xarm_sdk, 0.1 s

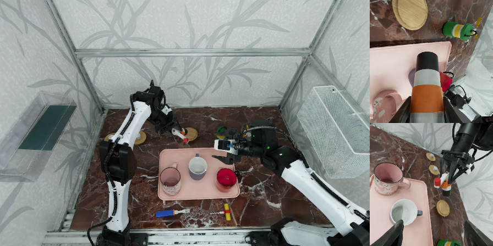R 284 -68 271, 40 80 -44, 84 -13 53, 75. L 412 90 198, -2 -61 -79, 13 -79 60, 39. Camera -116 57 889, 64 -1 -77, -1 -100 0
right.set_servo_cartesian([283.7, -68.1, 271.1, 130.2, -46.5, 122.1])
right.set_gripper_position(668)
left.set_servo_cartesian([411.6, 89.6, 198.1, 142.8, 5.3, 5.4])
left.set_gripper_position(342)

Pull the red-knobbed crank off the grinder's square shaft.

right.set_servo_cartesian([286.7, -64.5, 276.9, 126.4, -46.0, 125.5])
right.set_gripper_position(676)
left.set_servo_cartesian([374.2, 54.7, 225.0, 139.9, -12.0, -19.4])
left.set_gripper_position(0)
